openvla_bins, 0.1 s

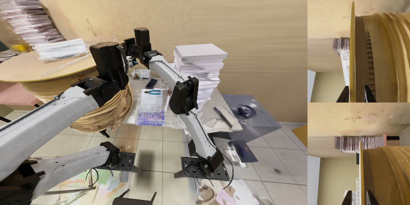R -189 -331 521, -79 -46 41, 0 67 74, 21. L -220 -181 398, -58 -57 58, 3 69 72, 22. Camera 566, -3 -67 -74

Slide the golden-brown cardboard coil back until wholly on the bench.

128 128 129 127 129 128 58 128 128 129 127 127 128 61
